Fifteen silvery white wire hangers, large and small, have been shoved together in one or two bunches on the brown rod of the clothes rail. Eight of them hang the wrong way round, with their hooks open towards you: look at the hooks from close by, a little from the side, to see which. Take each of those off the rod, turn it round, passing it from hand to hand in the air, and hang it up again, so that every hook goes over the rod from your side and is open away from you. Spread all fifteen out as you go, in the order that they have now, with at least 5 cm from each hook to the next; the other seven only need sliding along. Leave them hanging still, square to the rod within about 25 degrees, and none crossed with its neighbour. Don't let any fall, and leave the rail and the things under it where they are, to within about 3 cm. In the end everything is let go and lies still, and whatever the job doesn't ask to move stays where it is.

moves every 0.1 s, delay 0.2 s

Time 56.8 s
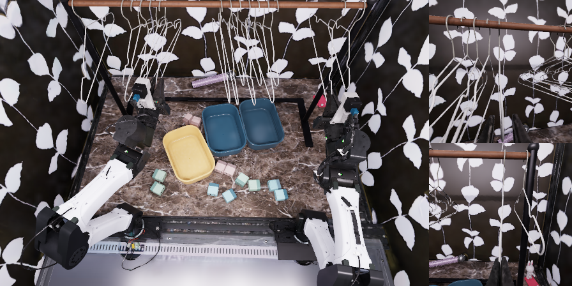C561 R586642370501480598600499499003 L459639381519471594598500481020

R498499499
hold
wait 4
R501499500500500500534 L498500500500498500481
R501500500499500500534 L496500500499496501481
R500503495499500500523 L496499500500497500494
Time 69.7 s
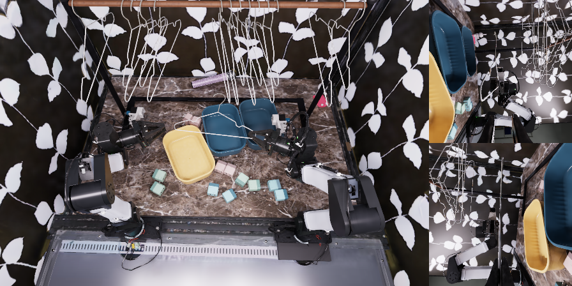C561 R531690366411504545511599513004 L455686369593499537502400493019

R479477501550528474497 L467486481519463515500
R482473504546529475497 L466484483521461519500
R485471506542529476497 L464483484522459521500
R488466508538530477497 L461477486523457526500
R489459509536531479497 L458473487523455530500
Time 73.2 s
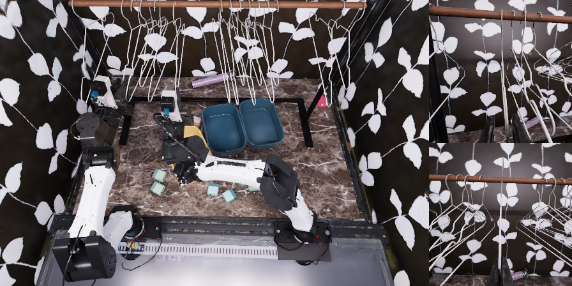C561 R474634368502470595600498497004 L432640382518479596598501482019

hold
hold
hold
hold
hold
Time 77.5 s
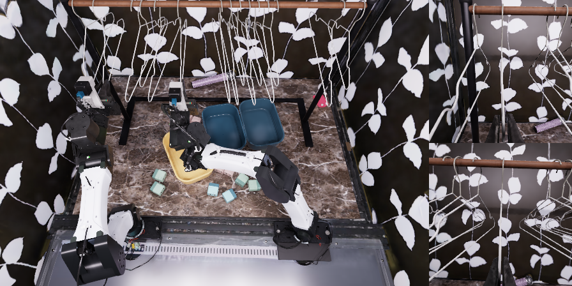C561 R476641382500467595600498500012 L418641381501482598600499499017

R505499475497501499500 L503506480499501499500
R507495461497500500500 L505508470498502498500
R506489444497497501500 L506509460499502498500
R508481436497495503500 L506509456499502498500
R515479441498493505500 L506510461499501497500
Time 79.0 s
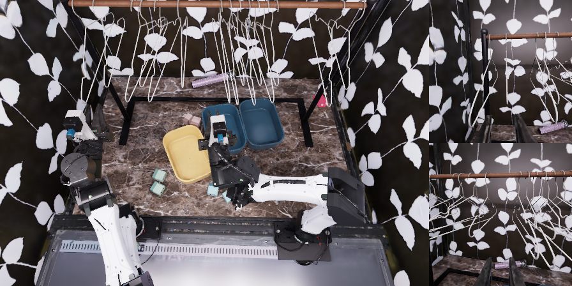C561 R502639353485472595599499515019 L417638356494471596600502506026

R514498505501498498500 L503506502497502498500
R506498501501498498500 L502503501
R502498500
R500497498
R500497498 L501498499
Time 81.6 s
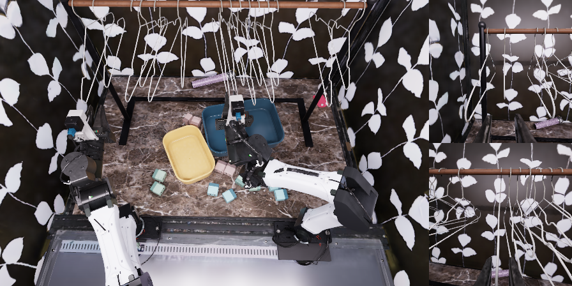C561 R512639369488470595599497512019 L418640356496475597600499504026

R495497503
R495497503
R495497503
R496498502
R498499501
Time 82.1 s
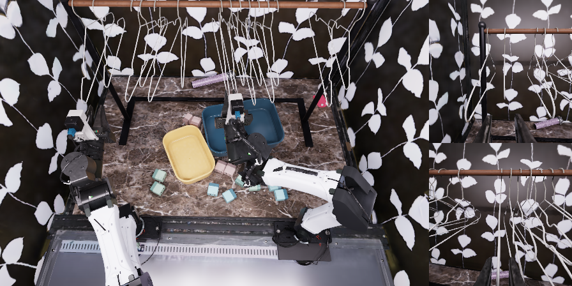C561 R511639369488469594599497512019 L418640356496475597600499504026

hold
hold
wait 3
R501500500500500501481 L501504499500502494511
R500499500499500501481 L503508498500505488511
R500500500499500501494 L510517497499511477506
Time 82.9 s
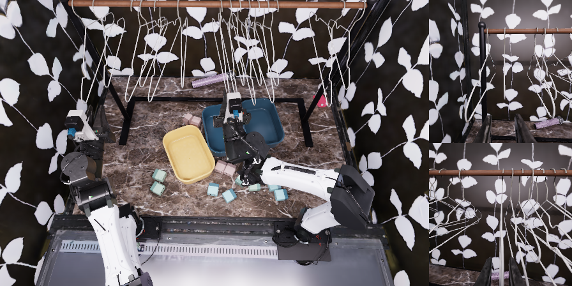C561 R510638370488469594599497512013 L418640356496475597600500504028

L517526497499516468500
R498498500499500499500 L527539501497526457500
R495494500 L535545506495534450500
R493489503498500498497 L542548511491540447500
R492486506497500498497 L549545512489545447500
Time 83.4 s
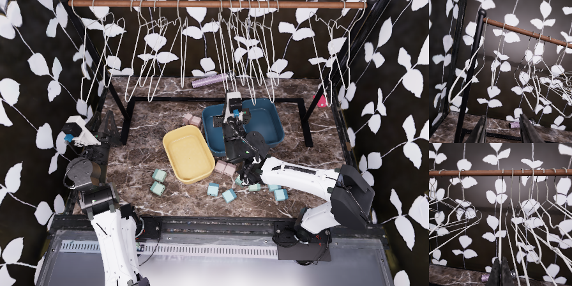C561 R510638370488470594599498512003 L423647355504476597595470489036

R493487507496499498497 L553542513484548452500
R494490509495499499497 L552542515480550457500
R493495510493499498497 L549539515476550466500
R493497511493499498497 L548535512475551473500
R494500511492499499497 L543528509476549480500
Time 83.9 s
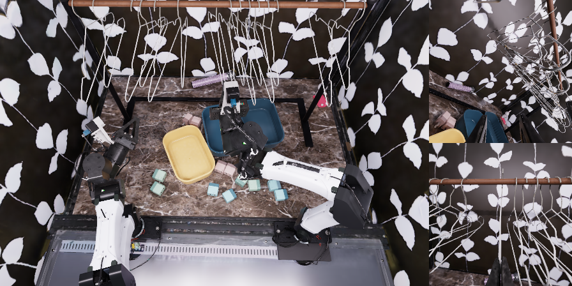C561 R507631372487472595599499513003 L439667364542485590545418465036

R494503511491499499497 L539521506479548485500
R495507509491499500497 L531509505484544490500
R496509508491499501497 L525504504487541493500
R497514503492498503497 L518504502490534496500
R498518499494496504497 L514507501490528498500
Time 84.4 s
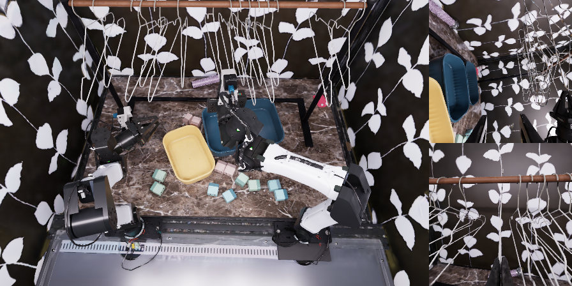C561 R505628376486479597599502514003 L451682375581497559505401487036

R500526493496494506497 L509506498492520499500
R502534487498491507497 L506505498494513499500
R505540481499487509497 L503504497495508499500
R509534477501485512497 L502505497496504499500
R511525476503483515497 L502503497497503499500
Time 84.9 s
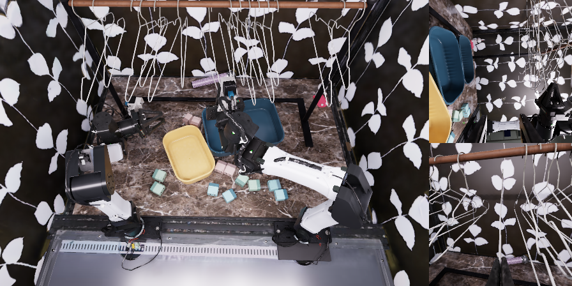C561 R504641375482488598598505519003 L455684379594498535500400494036

R511520477504481517497 L501502497497502500500
R512521479503479518497 L501503497497502500500
R515523481502477518497 L501503497497501500500
R517522483500476518497 L501502496
R516519484499476518497 L501502497
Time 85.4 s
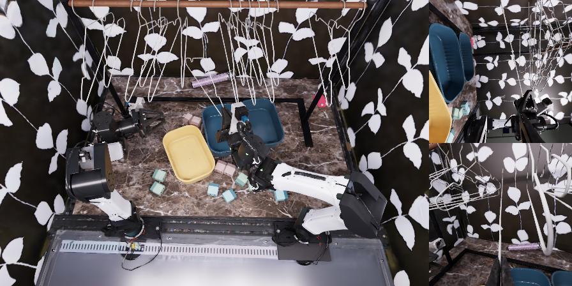C561 R508660369464489592591515538003 L455684379594498533500400496036

R515514486498476517497 L501501497
R514512487498476517497 L501500497
R513509488497477516497 L501500498
R512506489496478515497 L500501498
R511503489494477515497 L500502499
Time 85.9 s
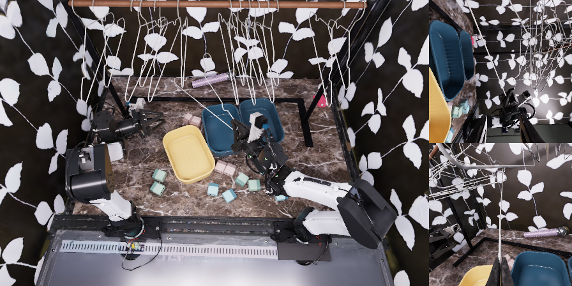C561 R517674368446489583578531555003 L455684378595499533500400497036

R513502491493477515497 L500502499
R513504492491477515497 L500502499
R512507492489476514497
R512510492484474515497
R514511491481471516497
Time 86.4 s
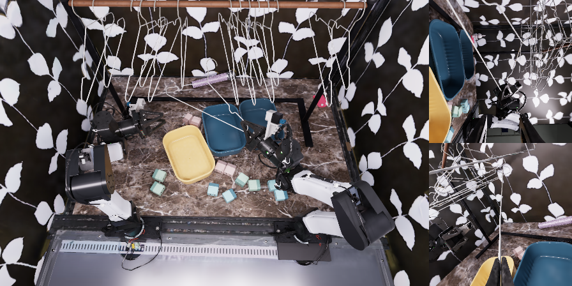C561 R526678370432488572559550563003 L455684378595499533500400497036

R522512496472468518497
R527512500466466519497
R533507510461467519497
R535505514458468519497
R531504514461472515497
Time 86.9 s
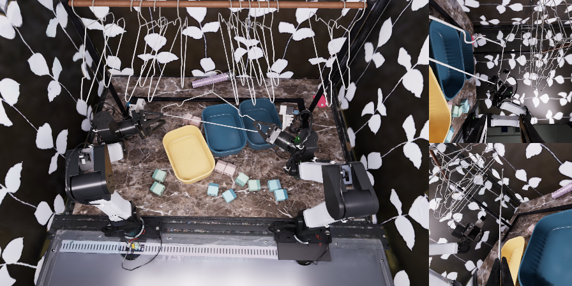C561 R539687377417494555527582550003 L455685378595499533500400498036

R527505513464476511497
R518502508473482507497
R513501506479487505497
R507501503486492503497
R505502502492496502497
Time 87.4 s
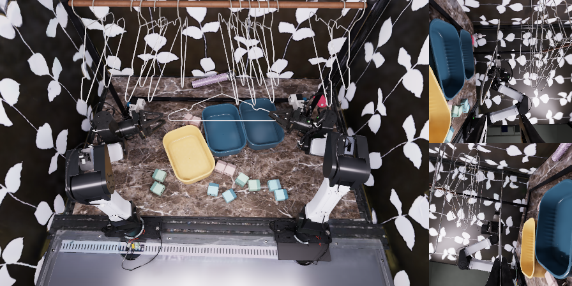C561 R553689388406496534501599514003 L455685378595499533500400498036

R503501501496498501497
R502501500
hold
hold
hold
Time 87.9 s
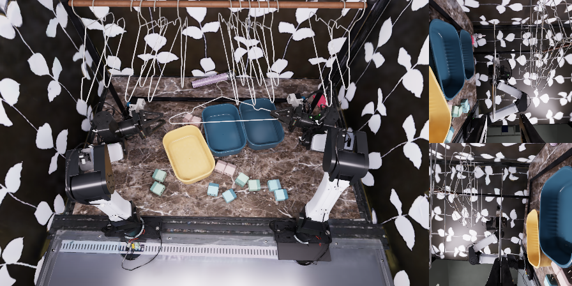C561 R554689389404497529498600503003 L455684378595499533500400497036

R501501502
R501501502
R501501502
hold
hold
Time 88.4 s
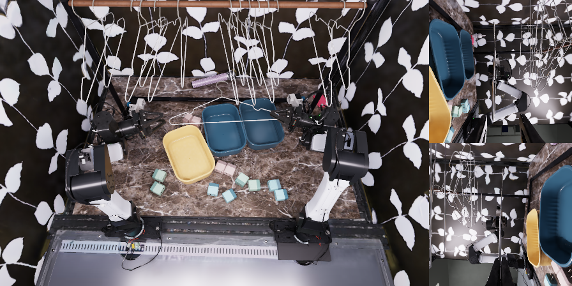C561 R554689388404497528498600503003 L455684378595499532500400497036

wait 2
L501506502498499500500
L503512504497498501500
L508513506497498502500
L513511508497497503500
L521505509499498503500
L525499510501498502500
L523496509502499501500
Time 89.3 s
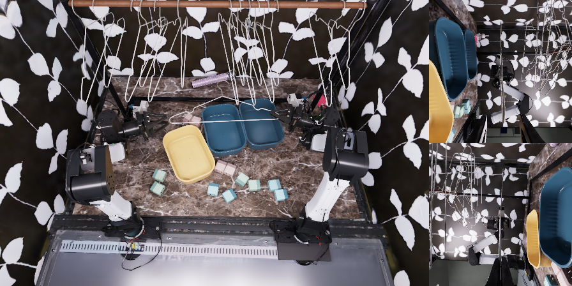C561 R554689389404497529498600504003 L458688378594501533501400501036

L519495507502500501500
L510495507
L504494507
L500495507
L500496506
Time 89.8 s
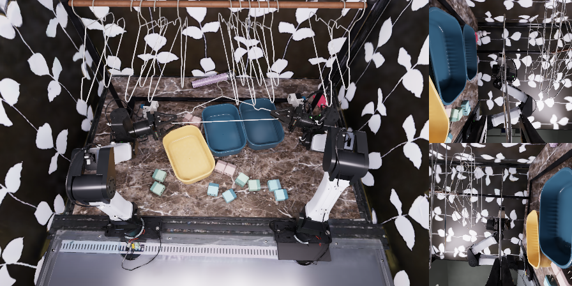C561 R554689389404497529498600504003 L467689379595502532502400501036

L500496505
L500496505
L500497504
L501499502
hold
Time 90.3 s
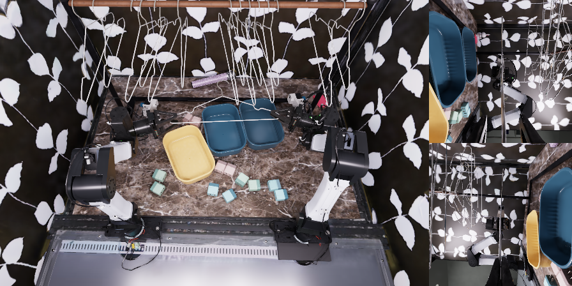C561 R554689389404497529498600504003 L467688380594502533502400500036

hold
L500501500500500500464
L500501500500500500464
L500500500500500500486
hold
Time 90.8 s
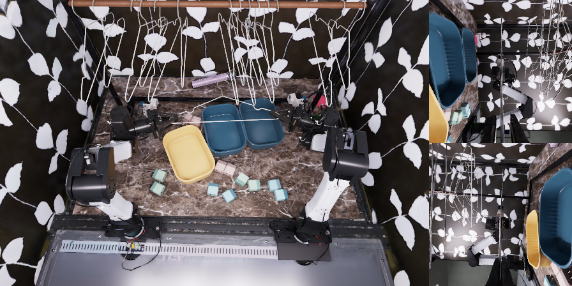C561 R554689389404497529498600504003 L467688380594502533503400500010

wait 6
R500500499500500500516
R500500499500500500516
R505500498500502500513 L499500501501499500497
R510500497500504500500 L499500502
R523501494500508500500 L498499502507495502497
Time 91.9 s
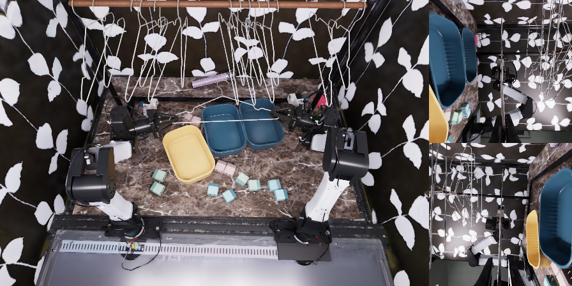C561 R554689389404497529498600504018 L467688380594503533503400500004

R533501491500512500500 L498497502512491505497
R535496489503517500500 L497493498523482510497
R531488489507521499500 L497489491531475515497
R524482486511528497500 L497483483538469522497
R521480484512535495500 L497479480542466527497
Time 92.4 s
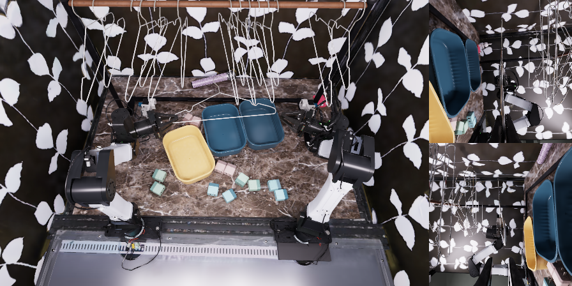C561 R566692387410497544497600501018 L466689381590504543509401491004

R515478477514540492500 L497480482538467527497
R513477474515544489500 L495485485531469525497
R509477472517543485500 L493491491524471523497
R506479473517541482500 L491494494519473521497
R502478473519539476500 L490494496517474520497
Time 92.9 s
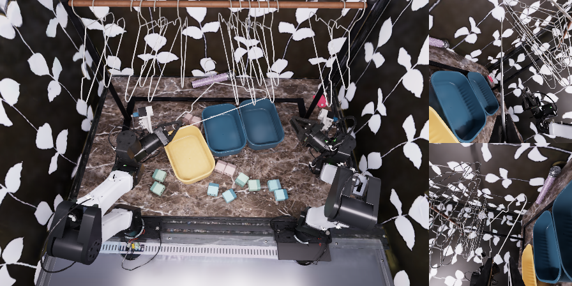C561 R570681376437491577509598519018 L471679369573498568542422453004

R500478473520538471500 L489492496516475520497
R496475474521536464500 L489490495515475520497
R494474477520535459500 L489486495515475520497
R493472483517533457500 L488481496515474520497
R494463486517532455500 L487475496516473520497
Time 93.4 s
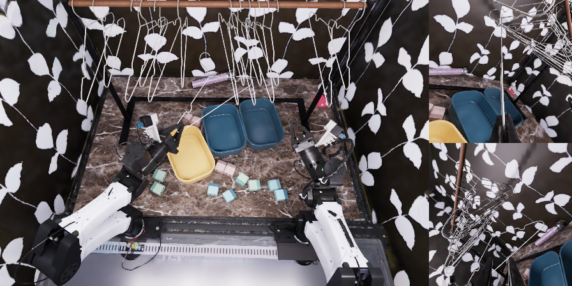C561 R562662360463472589548576544018 L473675365556496582568447450004

R496456488517530456500 L487464495517471520497
R496455490516529458500 L488457493518470519497
R497461497512527463500 L490454493516470518497
R497468502509525466500 L490454494515471516497
R500476506506522473500 L491453494514472513497
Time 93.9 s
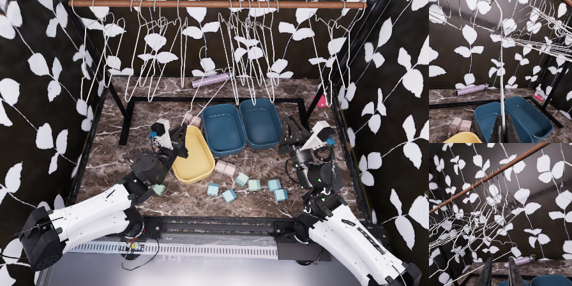C561 R552645353473467590587532538018 L477667360538492592590478461004

R500477506505518479500 L492453493513474510497
R502480504505512487500 L495451493512477506497
R502482502504507493500 L497449493512480503497
R503486498504503498500 L500453495511484499497
R502487496503500501500 L502457496510487497497
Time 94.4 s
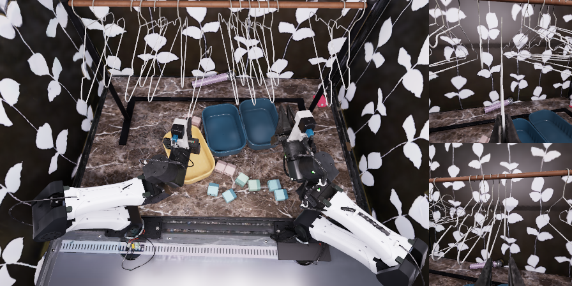C561 R549639356483471594598500518018 L482654358516483597599503485004

R501488495503499502500 L504462498509490496497
R500489495503498503500 L505465499508493495497
R500490495503498503500 L505472500507496495497
R499491495503498503500 L506479501505498496497
R500491495503498502500 L503487500504500497497
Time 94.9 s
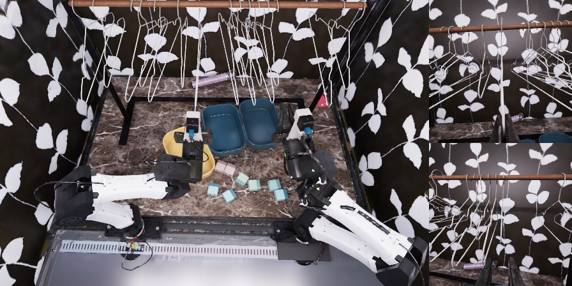C561 R550638357485471594599497514018 L487642358502474596600505499004

R501492496502498502500 L502491499503501498497
R502494497 L500494498
R500497499 L500494498
L501495498
R498501500 L501495498
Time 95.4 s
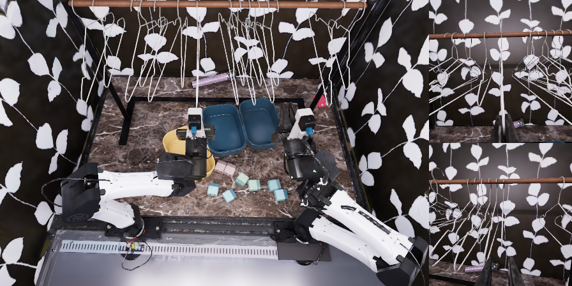C561 R550636356485469594599499515018 L488639358500471596600503501004

L501495499
L501496499
L501496499
L501496499
R500502501 L501497499
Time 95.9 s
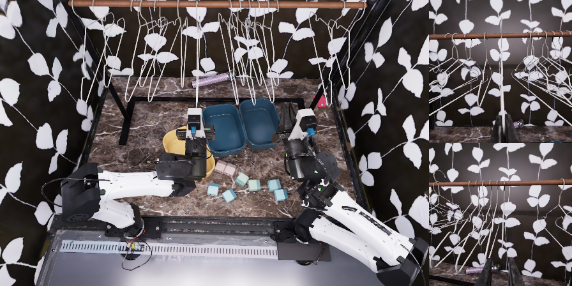C561 R550635355484468593599499516018 L488638358500471596600502501004

R500502501 L500497499
hold
hold
hold
hold
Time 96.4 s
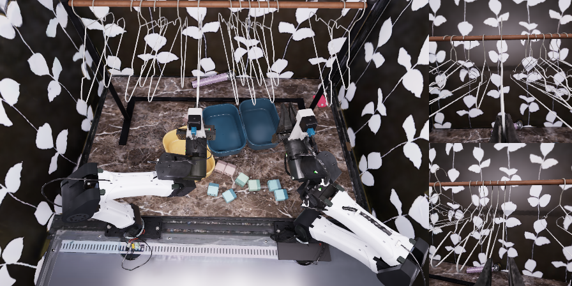C561 R549636355484468593599499517018 L489638358501470595600502500004

R499499503501500501500 L501500505
R497497505502499502500 L504500510500502500497
R495497516 L503499514
R493497525501500502500 L503500517500502501497
R492497535 L500502520500501500497
R491497539500500502500 L500502521501501499497
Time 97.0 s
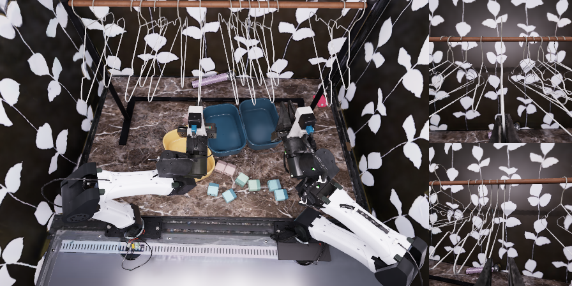C561 R549636359485469594599499516018 L490637359502469595600501498004

R493497539500500502500 L499507521501500499497
R493497537500501501500 L500511521500500499497
R496495527 L502517520
R497493520502501501500 L503520518499499501497
R499494510 L503522514
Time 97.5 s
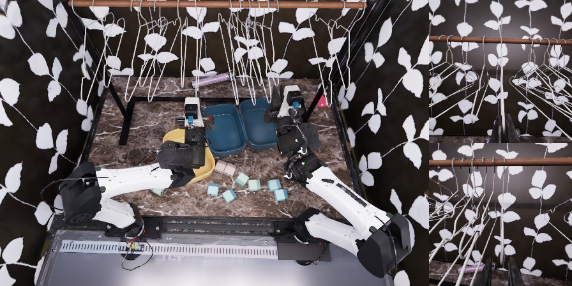C561 R547640376487475596599497512018 L488636366501466594600498498004

R499493504503501502500 L502522510498499502497
R500494501503500502500 L500521507
R500494500 L498521505498498502497
R500496500 L499522506498498502497
R500496501 L500523506497498503497
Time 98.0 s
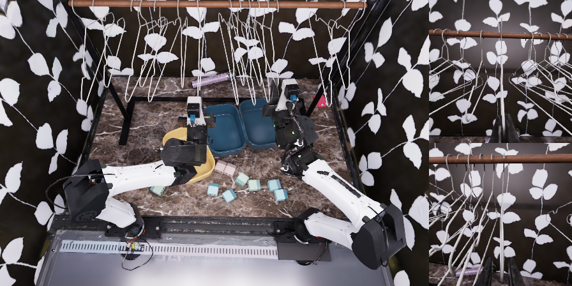C561 R546640380488475596599497512018 L489639369502466594600498497004

R500496501 L499521506497498503497
R500498501 L499518506498498503497
L498516506498498502497
L498515505498498502497
L499515505498498502497
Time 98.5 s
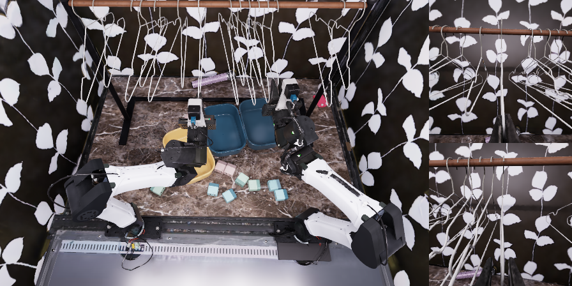C561 R546639380488473596599498512018 L489641369502466594600498497004

L499516505497498503497
L499513505498498502497
L499508503
L498504502
L498501500
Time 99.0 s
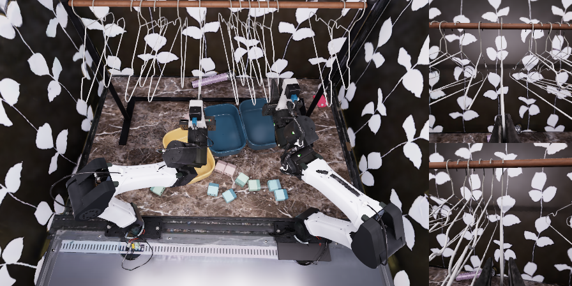C561 R546638380488473595599498512018 L489644370502468595600500498004

L498500500
hold
hold
hold
hold
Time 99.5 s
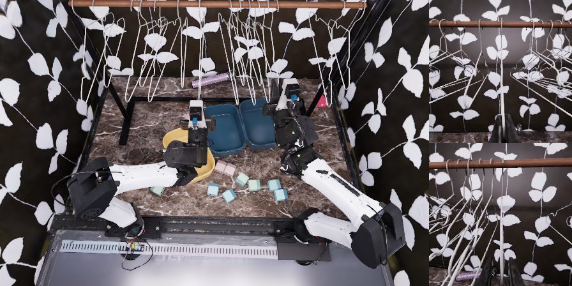C561 R546638380488473595599498512018 L489645370501468595600500499004

hold
hold
hold
hold
hold
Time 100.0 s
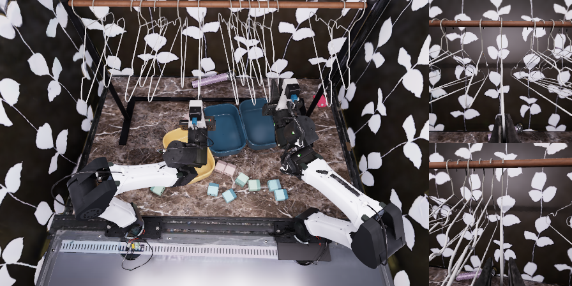C561 R546638380488473595599498512018 L489645370501468595600500499004

hold
hold
hold
hold
hold
